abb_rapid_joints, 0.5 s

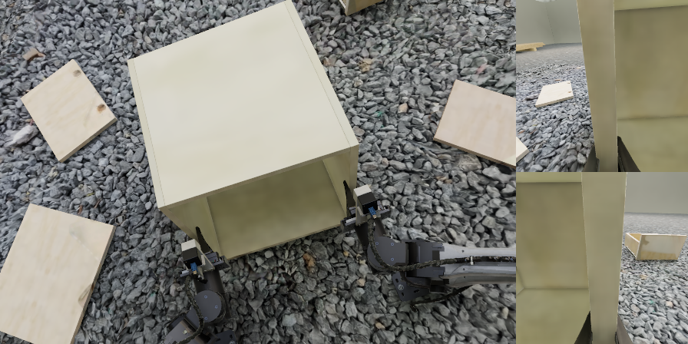R joints 67 46 24 15 67 5, 229 -162 265, 100 0 -4, 0 -100 1, 15. L joints -59 39 19 15 -59 -2, 239 192 261, 100 1 -4, 1 -100 -3, 14. Camera -7 -4 1191, 34 2 -94, -30 -95 -13
T_ROB_R: MoveAbsJ [67.4,45.8,24.1,15.3,66.9,5.5], vmax, fine, tool0;
T_ROB_R: g_MoveTo 15.3;
T_ROB_L: MoveAbsJ [-59.1,38.8,19.4,14.9,-59.2,-1.9], vmax, fine, tool0;
T_ROB_L: g_MoveTo 13.9;

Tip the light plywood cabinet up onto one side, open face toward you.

T_ROB_R: MoveAbsJ [75.1,45.4,18.7,15.4,74.3,10.2], vmax, fine, tool0;
T_ROB_R: g_MoveTo 0.0;
T_ROB_L: MoveAbsJ [-66.7,35.7,13.9,16.2,-67.6,-5.3], vmax, fine, tool0;
T_ROB_L: g_MoveTo 0.0;
